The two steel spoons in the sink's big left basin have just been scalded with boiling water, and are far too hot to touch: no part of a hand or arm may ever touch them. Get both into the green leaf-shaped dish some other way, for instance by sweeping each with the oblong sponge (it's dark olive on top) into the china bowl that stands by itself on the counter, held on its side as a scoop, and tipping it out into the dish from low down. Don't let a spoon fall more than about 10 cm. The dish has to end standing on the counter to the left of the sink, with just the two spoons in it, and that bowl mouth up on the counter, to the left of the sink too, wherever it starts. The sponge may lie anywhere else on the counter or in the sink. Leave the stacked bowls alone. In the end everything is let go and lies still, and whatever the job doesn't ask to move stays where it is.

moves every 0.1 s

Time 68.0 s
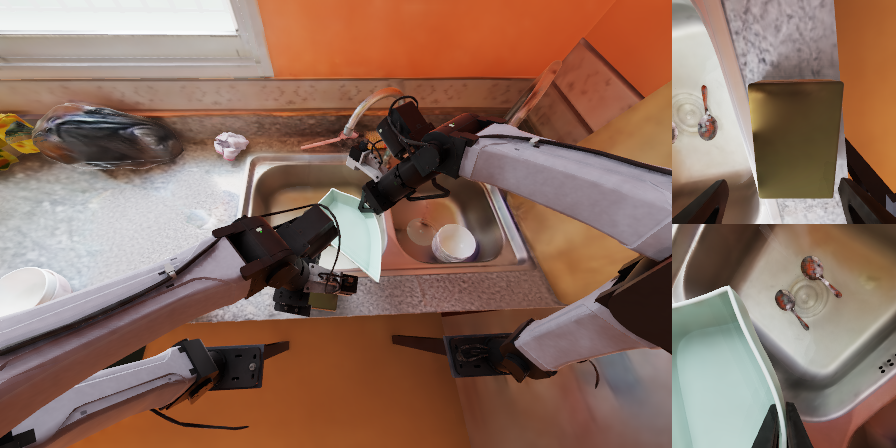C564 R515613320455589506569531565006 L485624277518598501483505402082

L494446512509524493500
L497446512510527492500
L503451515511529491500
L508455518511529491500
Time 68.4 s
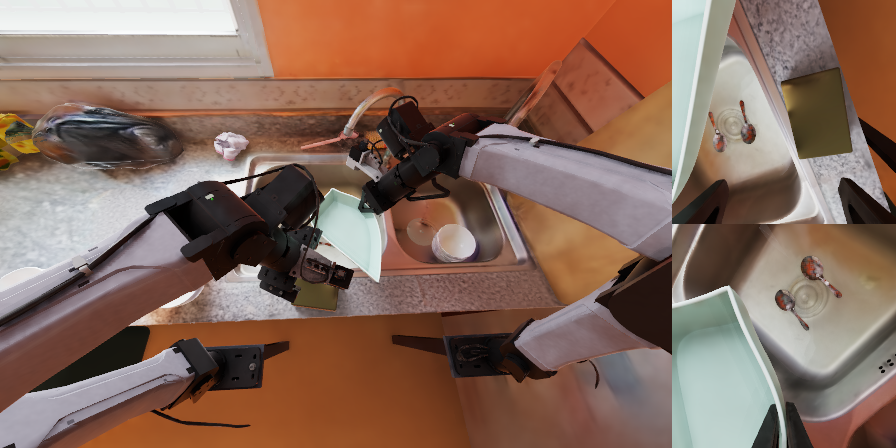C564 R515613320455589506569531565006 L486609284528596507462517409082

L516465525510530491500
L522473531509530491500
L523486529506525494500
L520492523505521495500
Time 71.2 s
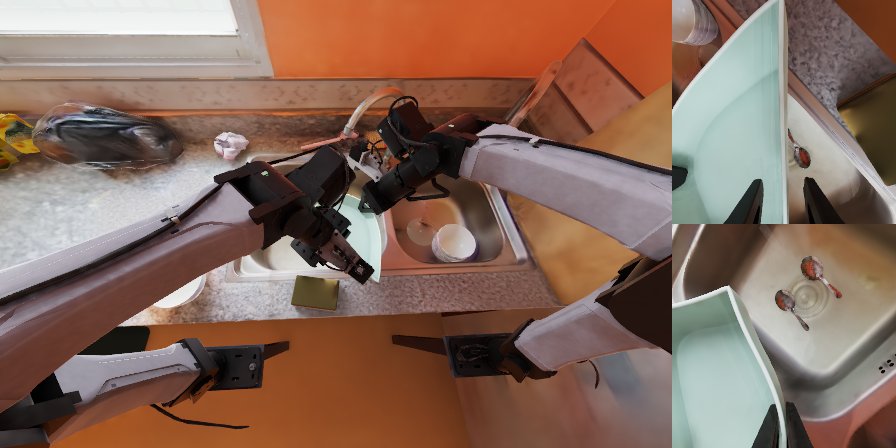C564 R515614320455589506569531565006 L502611294537593508436531430031

L499508502502497502500
L499508502502497502500
L499508502502497502500
L499506501502497502500
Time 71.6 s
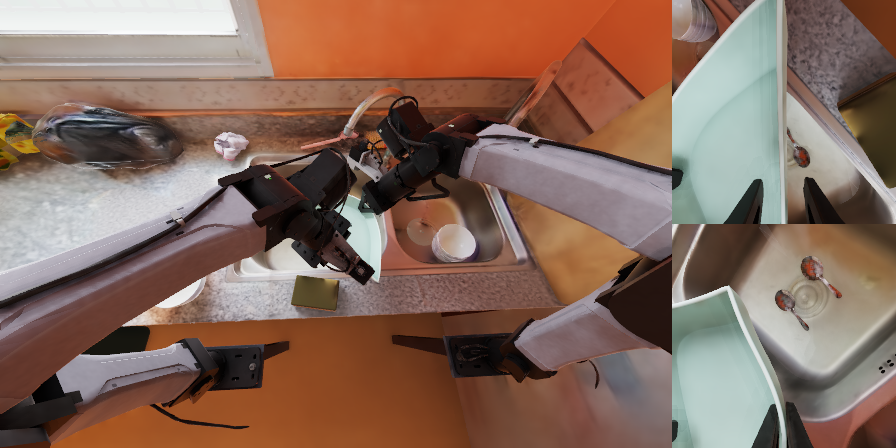C564 R515614320455589506569531565006 L501613294536593509437531429031

L499504501
L499502501
hold
hold
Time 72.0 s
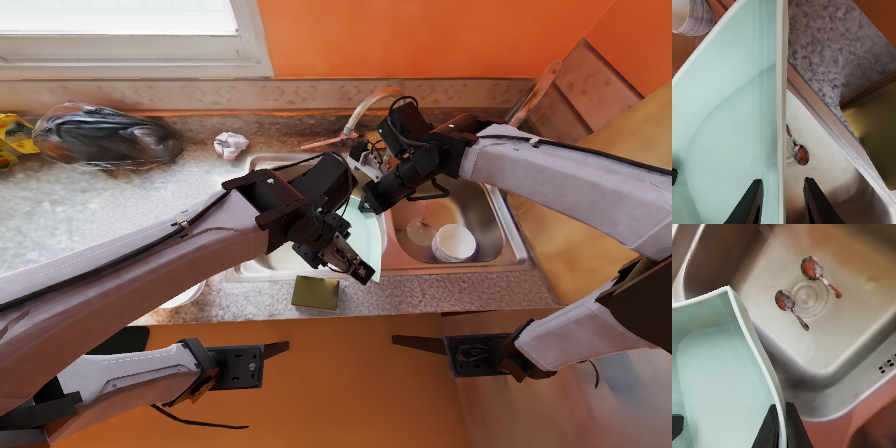C564 R515614320455589506569531565006 L501614294534593511438531428031

hold
hold
hold
L500499499500501499469
L500499499500501499469
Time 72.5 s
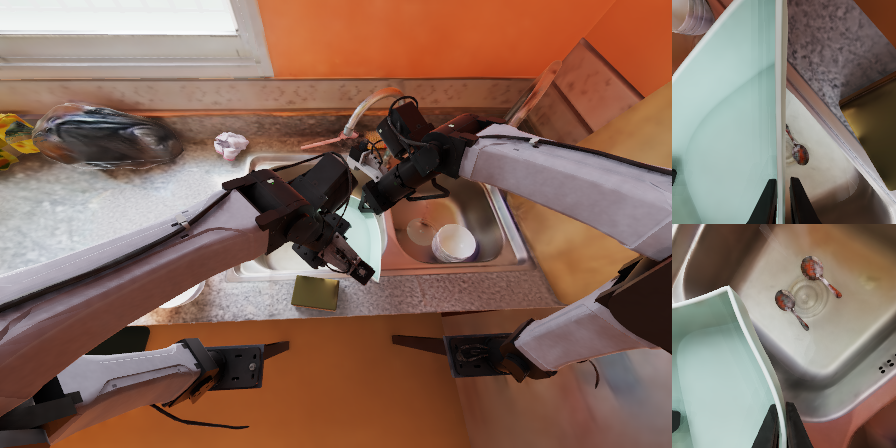C564 R515614320455589506569531565006 L501614294534593511438531428008

L501498499500501499490
L500498499
L500498499
L500498499
L500498499
L500498499
L501498499
L501498499
L501498499
L501498499
L501498499
L501498499
L501498499
L501498499
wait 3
R500500500499500500540
R500500500499500500540
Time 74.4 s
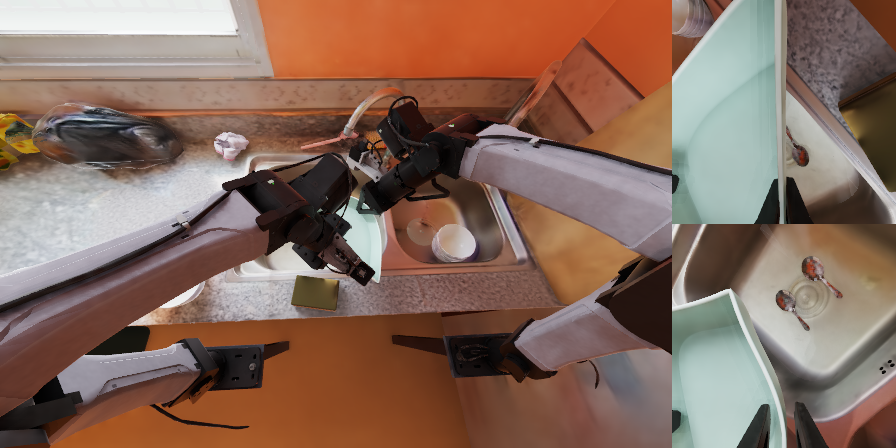C564 R514613320454589506569531565031 L501614294535593509437531429004

R500500500500500500540
R500500500500500499540 L500498503
R501501500500500499540 L499498503
R501501501500500499520 L499499503
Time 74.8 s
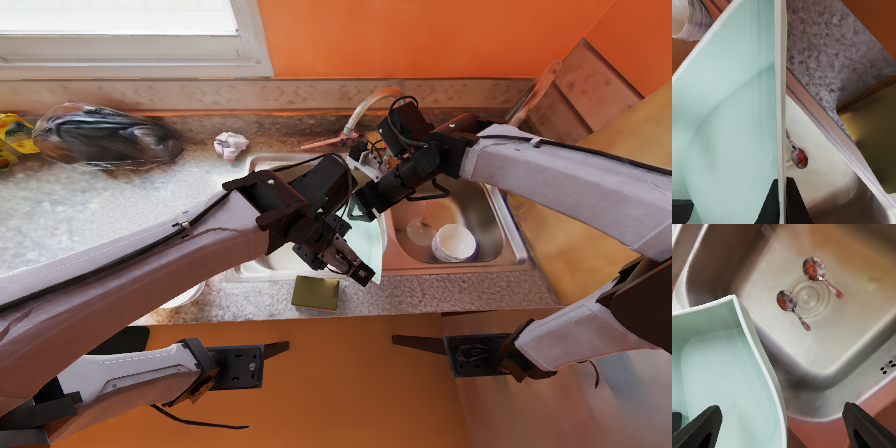C564 R514613320454589505569532565089 L502614293535593509437530428004

L499499503
L500499502
L500499503
L500499503
R502500501 L499499503
R502498501 L500499503
R507490500 L500499502
R511482499 L500499502
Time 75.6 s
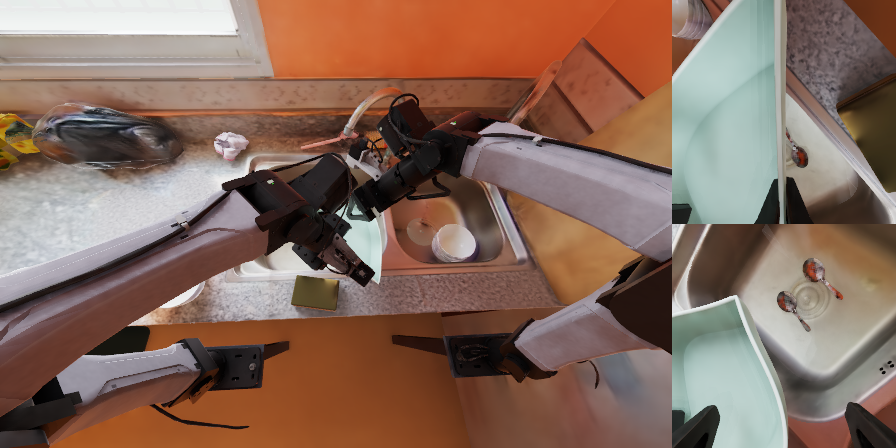C564 R514612320454589506569532565091 L501614293535593509437531429004

R515476495 L493500503501497500497
R516471491501498499500 L487501503500494500497
R509481482503493499500 L466504505500486500497
R500493475504489498500 L447510508499479500497
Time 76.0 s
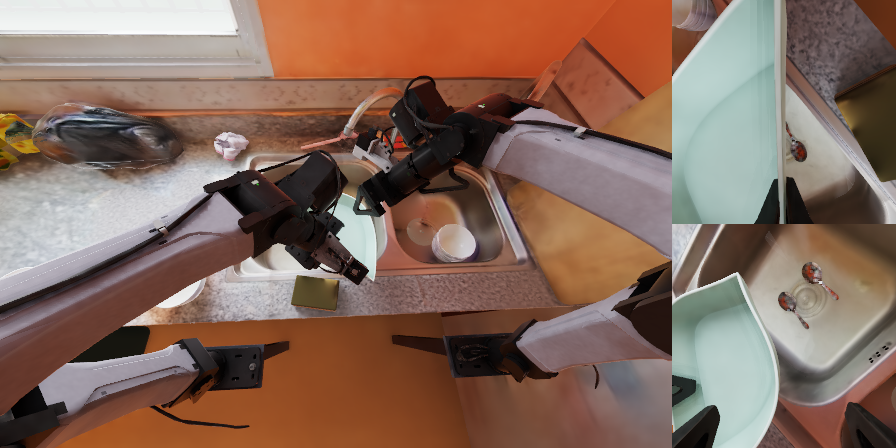C564 R517604319453588508568530567091 L496613294535593513442532425004

R493507469504487497500 L431514511499472500497
R489519463504485495500 L428513513499469499497
R486523464506485495500 L429513514499468498497
R484520470509485497500 L430513514499468498497
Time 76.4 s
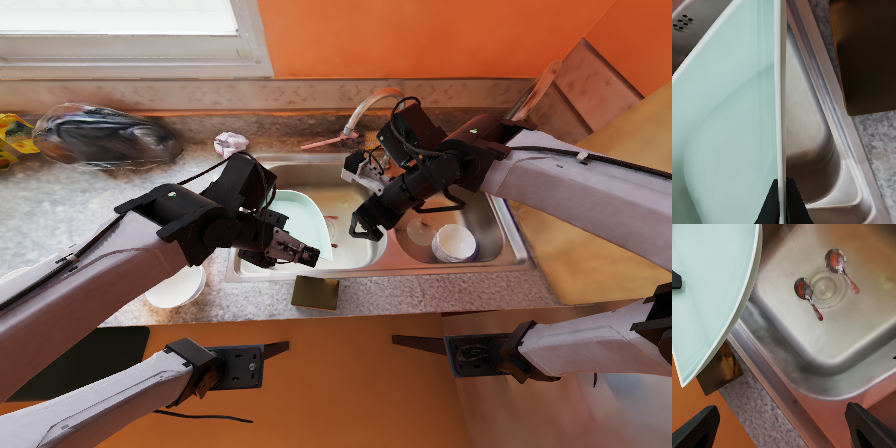C564 R513607306455590502558527577091 L470615298529593523468532411004

R483517473511486498500 L430514514499468498497
R482516475511486499500 L430514513499468498497
R482517474511486499500 L430514512500469498497
R483518474511486499500 L431514511500470497497
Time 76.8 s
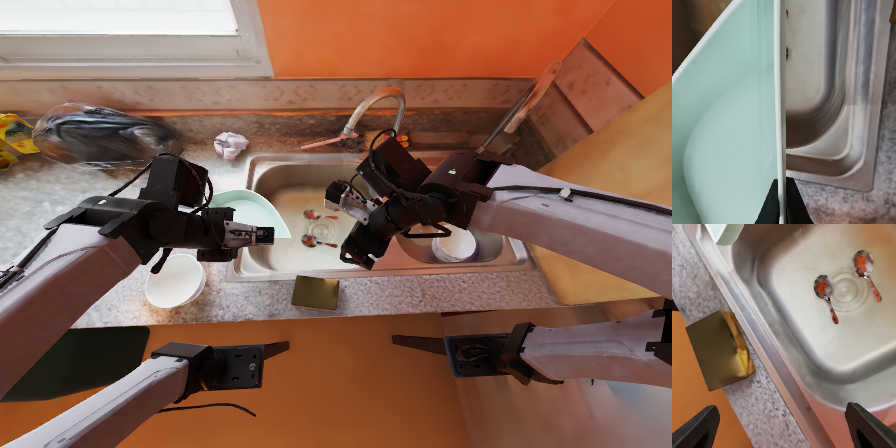C564 R507612295457590502546520586091 L445618302518593532504532405004

R483518474511486499500 L432513510501471497497
R483517475512486499500 L434513511501472497497
R483516476512486500500 L436514511501474496497
R484516476512487500500 L437517512500475496497
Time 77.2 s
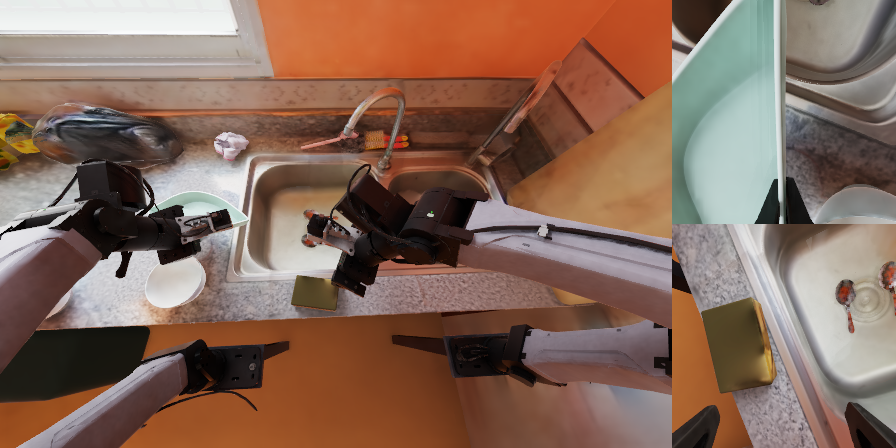C564 R501616285458591502532513594091 L420620303506593537536533413004

R484515477511487500500 L435517514500475495497
R484515476511487500500 L433513519502474496497
R485515479511488500500 L437511522504475497497
R487517480510489499500 L442513522504476497497
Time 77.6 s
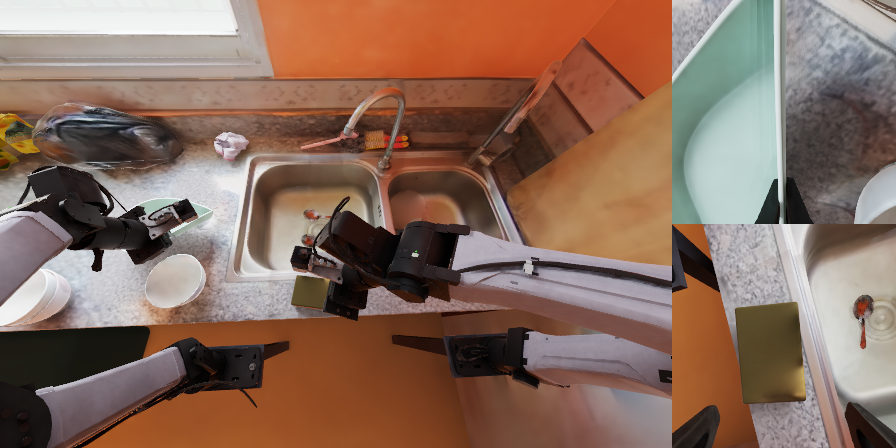C564 R496619275457590503518506598091 L399625305497593536559531425004

R492515489508493499500 L460521517503482497497
R496514496506495499500 L474527514503488498497
R500515501504498498500 L488528510502493498497
R501515502503499498500 L493528507502495498497
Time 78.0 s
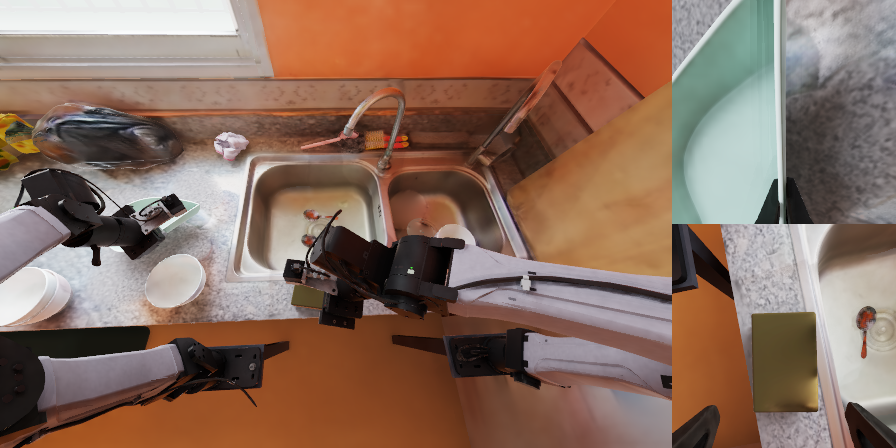C564 R494619272456589504514502599091 L391630308494592539566533432004

R502515501503499498500 L497527502500496498497
R502515501502499498500 L498524500499496497497
R502515500502499497500 L498519501499496497497
R502514500502499497500 L499516500499496497497
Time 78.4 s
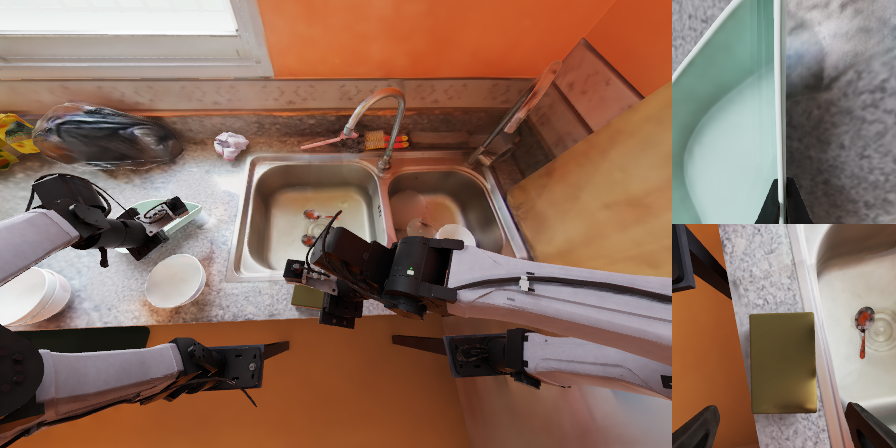C564 R494619273456589505514501599091 L391632309493592539566534433004

R502513500502499498500 L499515499499496497497
R502511500 L500515498499497497497
R501507501 L500516498498497497497
R499502501 L501516497498497497497
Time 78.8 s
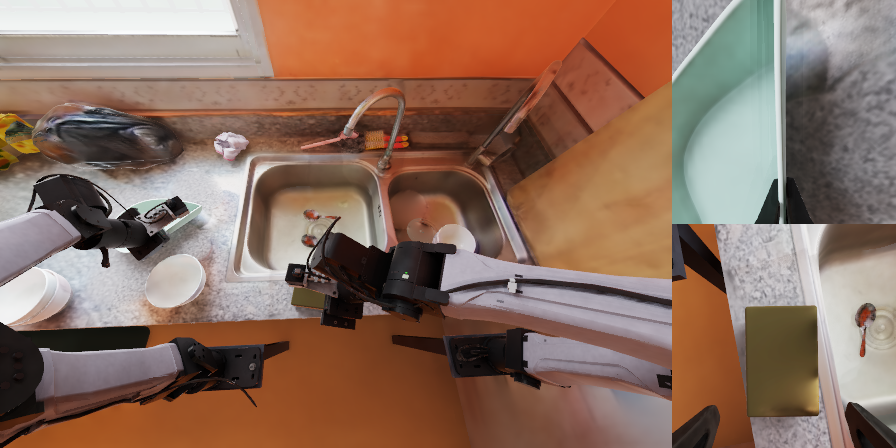C564 R494622273457590506513499599091 L391633309493592539567534434004

L501513497498497497497
L500508498499498498497
L499502500
hold
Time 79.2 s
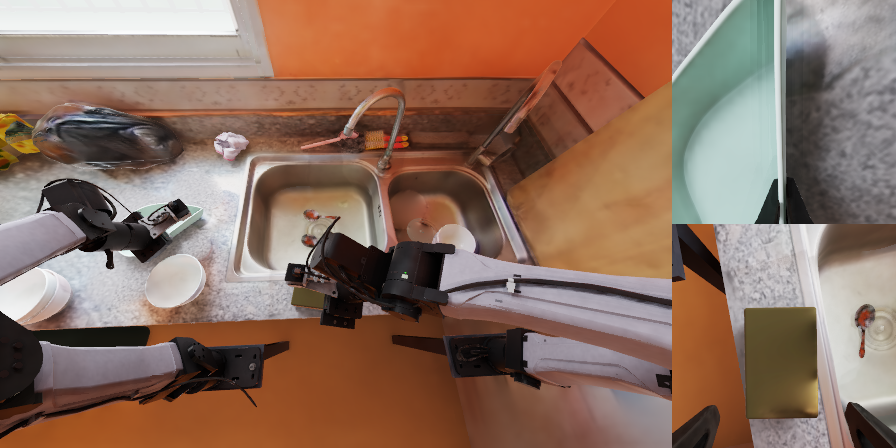C564 R494623273457590507513499599091 L391636308494592538569532435004

hold
hold
hold
L501501500500500499540
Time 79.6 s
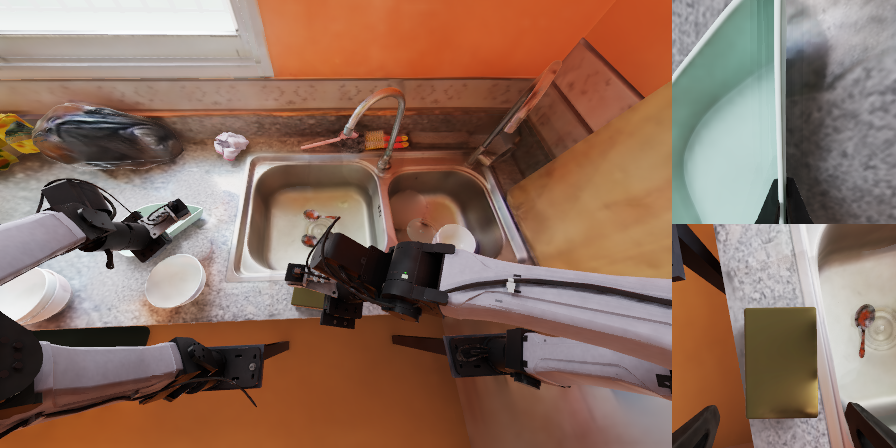C564 R494623273457590507513499599091 L390636309494592538569532435011

L501501500500500500540
L502501500500500499533
L503502498499500499508
L503502497
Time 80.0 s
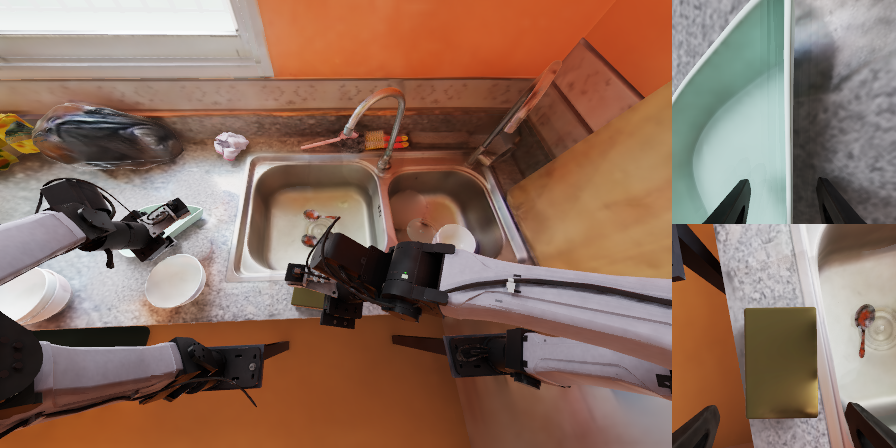C564 R494623273457590507513499599091 L390636309493592539569533435050

L503502497
L503502497
L503502497
L503502497
L503502497
L503495495
L503489493
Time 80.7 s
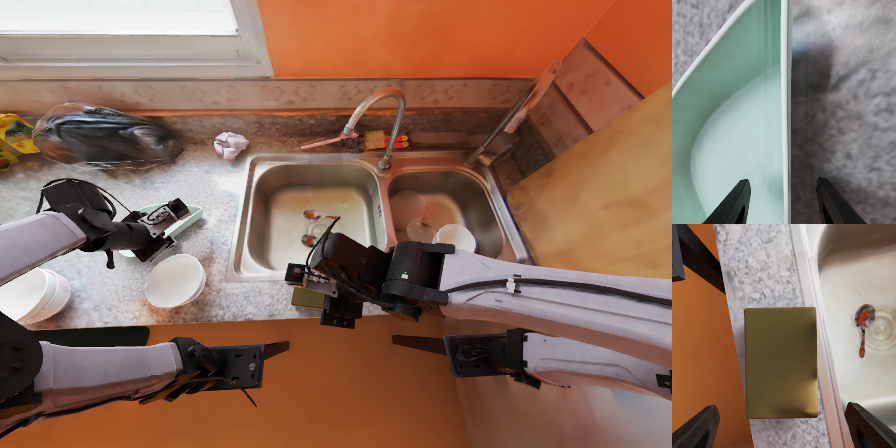C564 R494623273457590507513499599091 L390636309493592539569532435050

L502476489500499498500
L501462485501499498500
L497454482502494493500
L494453482503491489500
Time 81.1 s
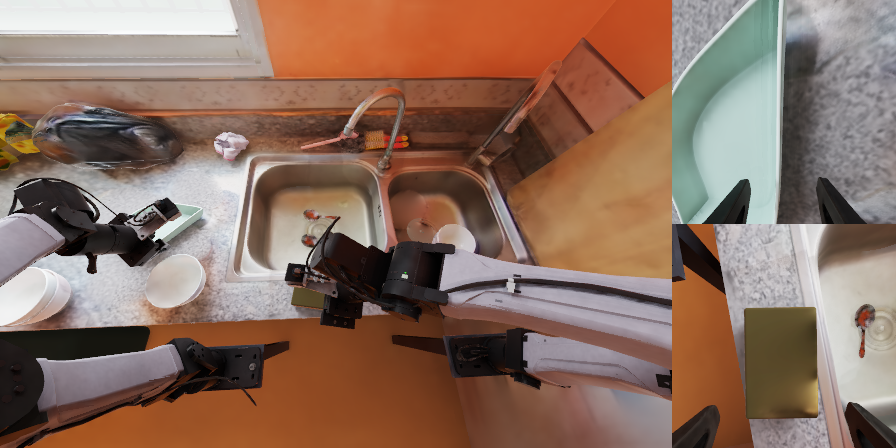C564 R494623273457590507513499599091 L390629304496593538574528439050

L495462478502488483500
L500471474501485478500
L505475472500484475500
L508477472500484473500
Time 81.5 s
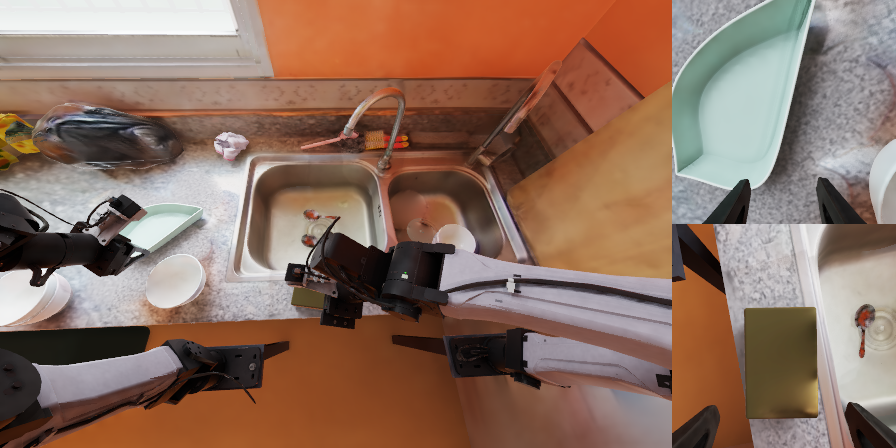C564 R494623273457590507513499599091 L386622295506592539587514454050

L511480471499483472500
L514485470498483470500
L516489468497482468500
L517489467497482467500
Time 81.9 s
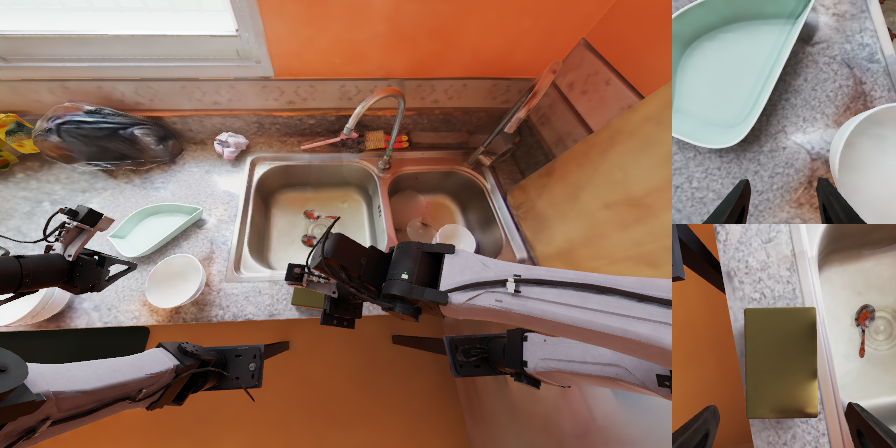C564 R494623273457590507513499599091 L386619285522589539596489473050

L518488467498481467500
L519486468498482467500
L518486475499485472500
L516486482499489477500
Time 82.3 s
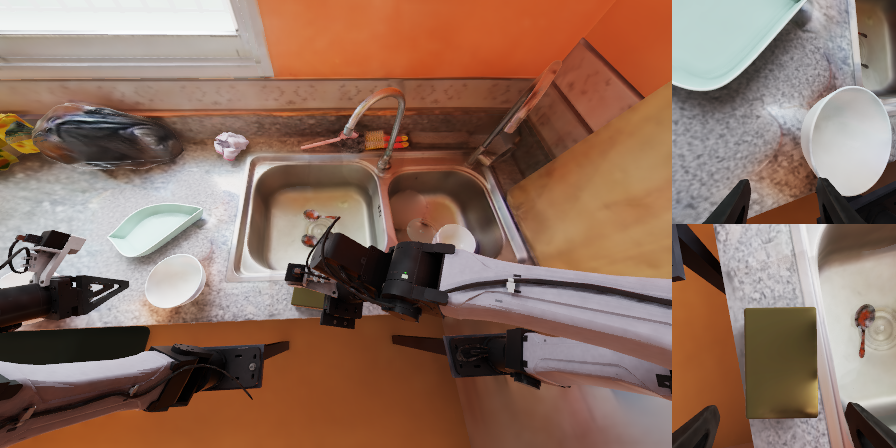C564 R494623273457590507513499599091 L388619274537583543592462494050

L514486492501495485500
L512487498501498490500
L509488501502500493500
L507489501502500494500
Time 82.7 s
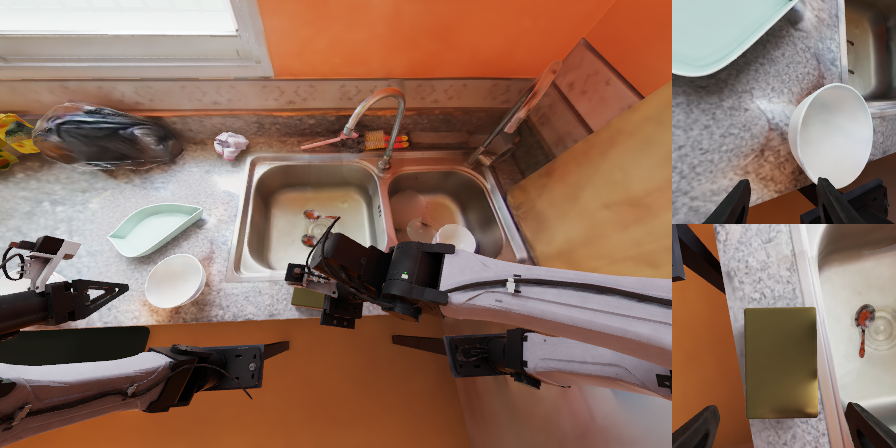C564 R494623273457590507513499599091 L390618272541580544590456497050

L506490501501500495500
L506491501501500495500
L505492500501500496500
L505495500501500497500
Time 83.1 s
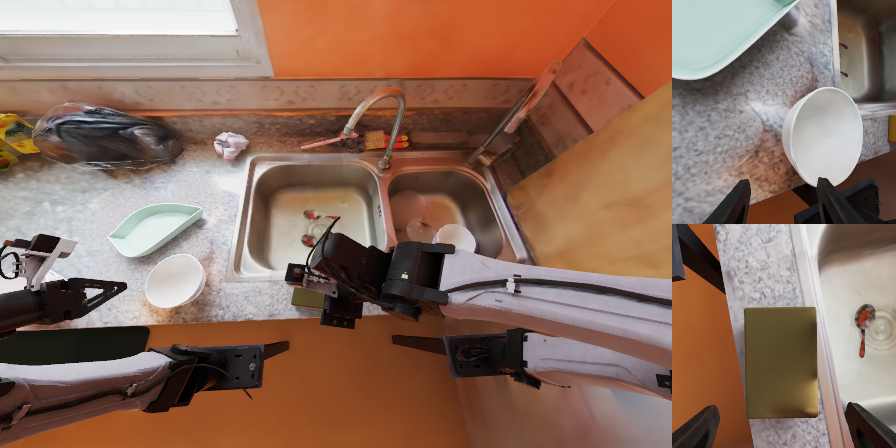C564 R494623273457590507513499599091 L391616273543578545588453497050

L503497499
L502499499
hold
hold
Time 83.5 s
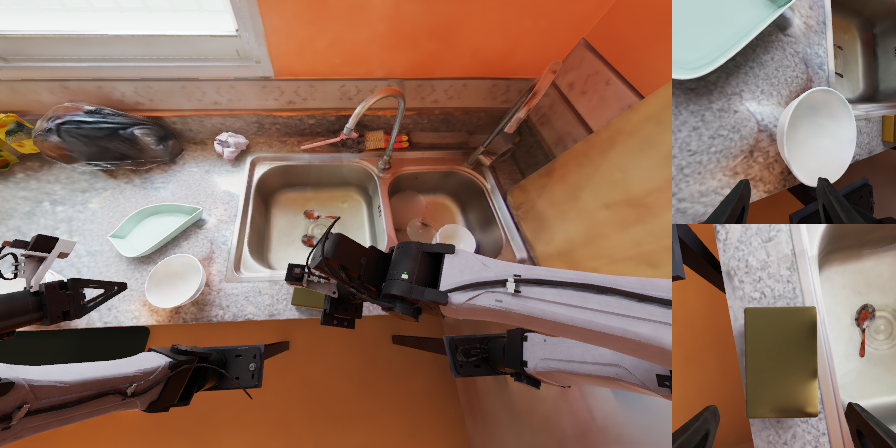C564 R494623273457590506513499599091 L391616273545577545587452497050

hold
R499503500 L502505502
R499507499 L504509504
R499515499500499500500 L510518509
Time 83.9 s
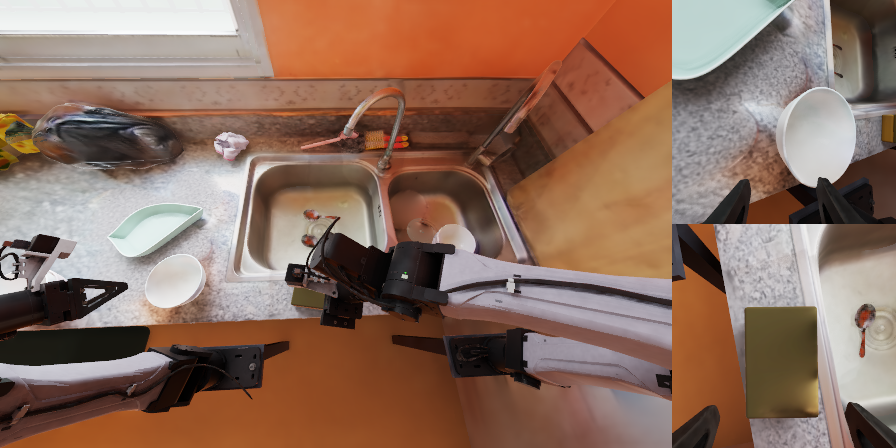C564 R494623273457590506513499599091 L392616273545577545587451497050

R498523498 L514527514
R498530499500498500500 L513529516
R500533498 L508526517501499505500
R499530499 L502521516501497506500
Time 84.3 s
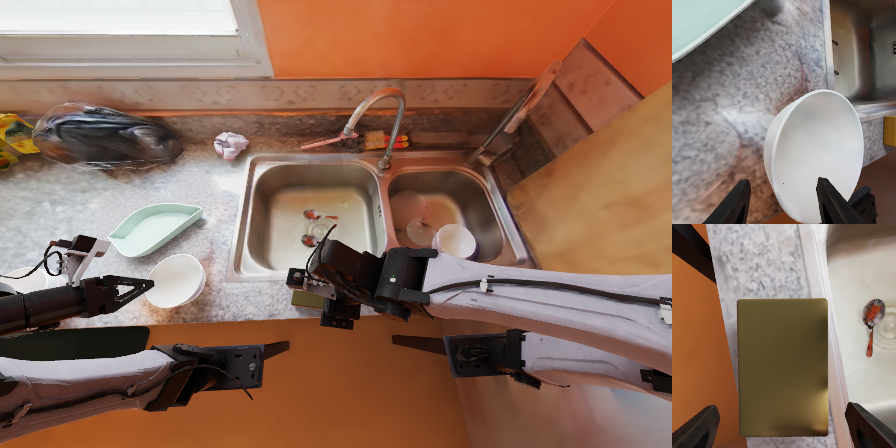C564 R494630272459591506513500599091 L399624276549576543585448495050

R498526500 L501518514501497506500
R497521500501499502500 L499513512501497506500
R498518500 L498510510502497506500
R499513500 L496506508502498505500
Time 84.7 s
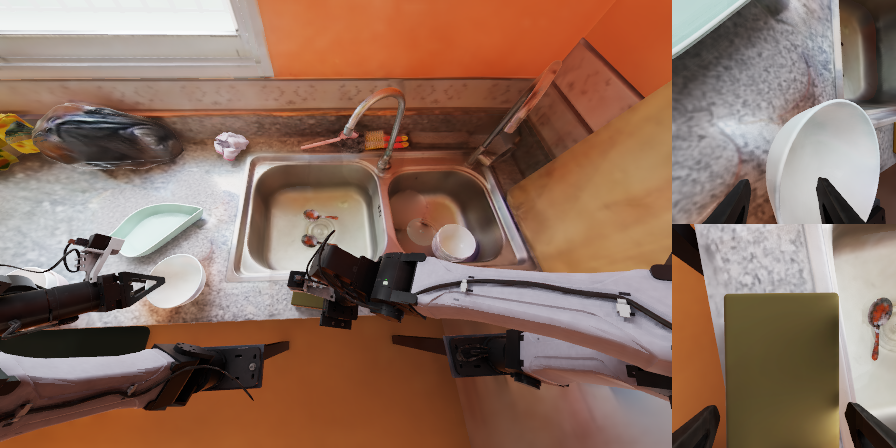C564 R494634273459591506513499599091 L400628278548576543586448496050

R500510499 L496503506502498505500
R502509499 L497502505501498505500
R502509499 L497502505501499504500
R503510499 L498501504501499504500
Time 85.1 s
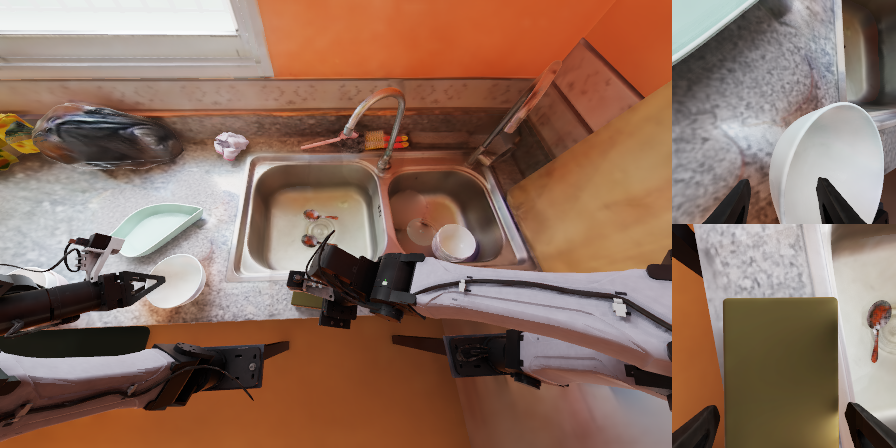C564 R493634273458590506513499599091 L399628279547577544586449496050

R503510499 L498501504501499504500
R503508499 L499501503501499504500
R501504499 L498500502501499503500
L498500501
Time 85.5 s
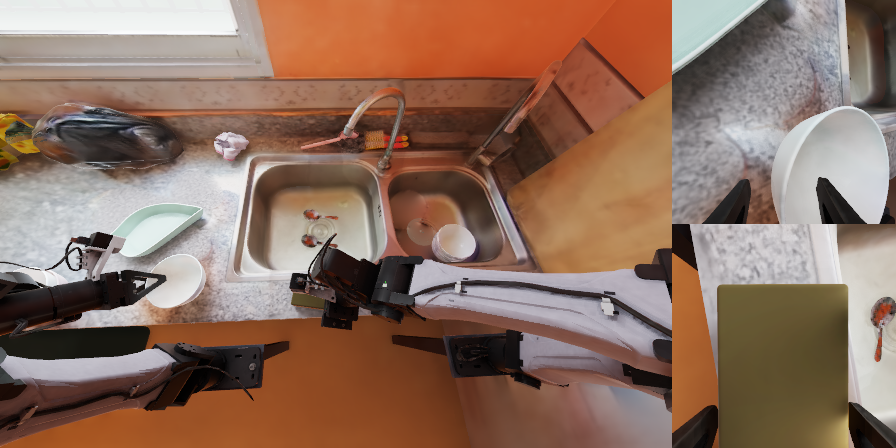C564 R494637272458591506512499599091 L399629279544578545588452497050

hold
hold
hold
hold
